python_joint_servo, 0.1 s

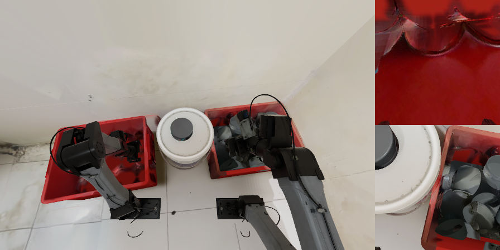R joints 2 57 58 -58 -11 -15, 250 -190 208, 53 20 -83, 34 -94 -1, 92. L joints 22 124 43 -1 17 -76, 290 293 -124, 22 -23 -95, 97 15 19, 75. Camera 52 5 728, 44 0 -90, 0 -100 0
right.servo_j([0.033, 0.995, 1.014, -1.013, -0.186, -0.259])
right.gripper.move(0.092)
left.servo_j([0.385, 2.167, 0.743, -0.022, 0.302, -1.331])
left.gripper.move(0.075)

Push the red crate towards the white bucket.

left.servo_j([0.436, 1.940, 0.777, -0.260, 0.305, -1.247])
left.gripper.move(0.092)
